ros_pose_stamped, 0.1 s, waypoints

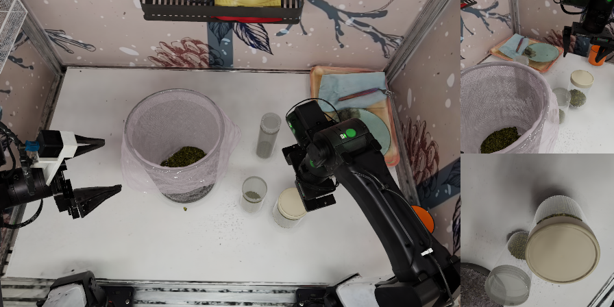R 245 -193 225, 10 4 -99, -94 -32 -11, 95. L 210 193 384, 41 -87 -28, -90 -43 1, 96. Camera -24 -23 915, 44 -1 -90, 1 -100 2
right_pose: {position: {x: 0.2451, y: -0.1927, z: 0.2254}, orientation: {x: -0.812, y: 0.582, z: -0.029, w: 0.048}}
right_gripper: {position: 0.0953}
left_pose: {position: {x: 0.2095, y: 0.1931, z: 0.3835}, orientation: {x: 0.679, y: -0.424, z: 0.505, w: 0.322}}
left_gripper: {position: 0.0958}

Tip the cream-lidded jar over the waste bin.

right_pose: {position: {x: 0.2348, y: -0.1934, z: 0.2076}, orientation: {x: -0.797, y: 0.604, z: 0.001, w: 0.003}}
left_pose: {position: {x: 0.2089, y: 0.1925, z: 0.3823}, orientation: {x: 0.683, y: -0.420, z: 0.506, w: 0.318}}
